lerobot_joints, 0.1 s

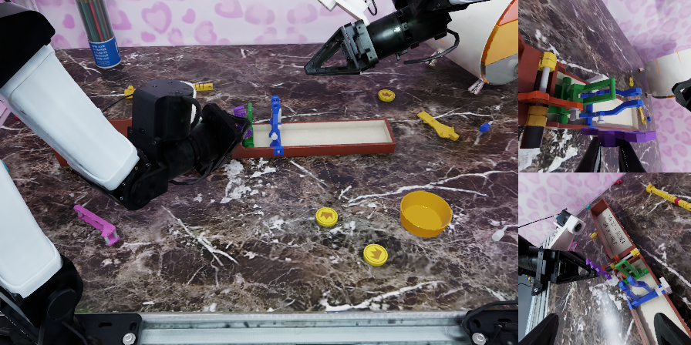R joints 16 111 82 -34 -62 -22, 368 -38 168, -5 90 -43, 79 -22 -57, 78. L joints -35 91 19 53 1 -63, 317 83 92, 76 -55 -34, 0 -53 85, 17. Camera -219 45 540, 70 1 -72, 0 -100 -2
{"right_j1.pos": 16.3, "right_j2.pos": 111.0, "right_j3.pos": 82.4, "right_j4.pos": -34.2, "right_j5.pos": -61.7, "right_j6.pos": -21.9, "right_grip.pos": 85, "left_j1.pos": -34.7, "left_j2.pos": 91.4, "left_j3.pos": 19.5, "left_j4.pos": 52.9, "left_j5.pos": 1.4, "left_j6.pos": -63.3, "left_grip.pos": 18}

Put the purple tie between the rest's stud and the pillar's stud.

{"right_j1.pos": 15.9, "right_j2.pos": 123.1, "right_j3.pos": 91.4, "right_j4.pos": -40.6, "right_j5.pos": -62.4, "right_j6.pos": -40.6, "right_grip.pos": 84, "left_j1.pos": -34.1, "left_j2.pos": 93.1, "left_j3.pos": 19.3, "left_j4.pos": 50.7, "left_j5.pos": 3.6, "left_j6.pos": -62.8, "left_grip.pos": 12}
